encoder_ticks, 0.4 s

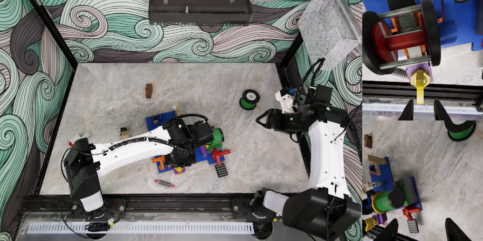R joints -19 73 69 -69 -32 -9, 269 -307 221, 42 41 -81, 0 -89 -45, 58. L joints -64 104 89 -75 1 -69, 142 -3 142, 0 -2 -100, 8 -100 2, 27. Camera -90 0 890, 48 -1 -88, 0 -100 1
1828,2879,2834,1264,1689,1950,58,1323,3231,3062,1200,2057,1262,27

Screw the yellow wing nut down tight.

1828,2879,2834,1264,1689,1950,58,1323,3229,3007,1258,2051,1261,28
